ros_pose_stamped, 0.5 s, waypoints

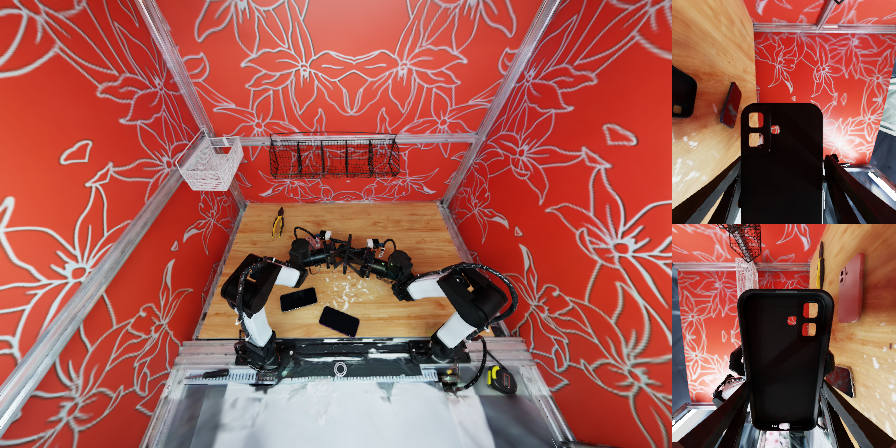R 283 2 172, 37 93 -1, 0 -1 -100, 74. L 314 11 174, 22 -97 0, 1 0 100, 81. Camera -142 51 867, 65 0 -76, -1 -100 -1
right_pose: {position: {x: 0.2829, y: 0.0018, z: 0.1721}, orientation: {x: -0.698, y: 0.132, z: -0.133, w: 0.691}}
right_gripper: {position: 0.0737}
left_pose: {position: {x: 0.3138, y: 0.0108, z: 0.1739}, orientation: {x: 0.702, y: 0.084, z: 0.076, w: 0.703}}
left_gripper: {position: 0.0813}

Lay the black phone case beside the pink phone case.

right_pose: {position: {x: 0.2822, y: 0.0014, z: 0.1701}, orientation: {x: -0.696, y: 0.136, z: -0.128, w: 0.693}}
right_gripper: {position: 0.0935}
left_pose: {position: {x: 0.3138, y: 0.0108, z: 0.1719}, orientation: {x: 0.707, y: 0.084, z: 0.078, w: 0.698}}
left_gripper: {position: 0.0639}
